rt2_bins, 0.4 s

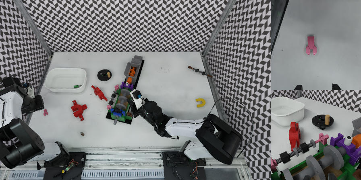R 273 -25 140, 73 63 -26, 65 -76 0, 18. L 239 457 114, 23 10 -97, 40 -92 0, 32. Camera -119 -39 880, 52 -1 -85, -1 -100 1

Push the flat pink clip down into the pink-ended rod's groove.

0 128 128 128 128 128 128 213 128 137 119 130 127 131 176
